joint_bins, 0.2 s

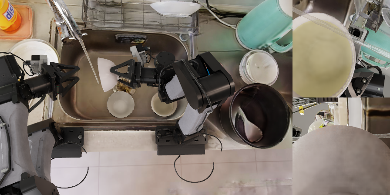R joints 20 108 16 72 -64 72, 219 15 288, 9 99 -14, -3 -14 -99, 91. L joints 20 49 29 -48 63 -44, 194 144 361, 45 -78 -43, 51 -17 84, 40. Camera -5 5 1049, 18 -12 -98, -2 -99 12

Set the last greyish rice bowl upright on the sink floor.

128 129 127 130 128 129 140 103 158 135 163 133 107 112
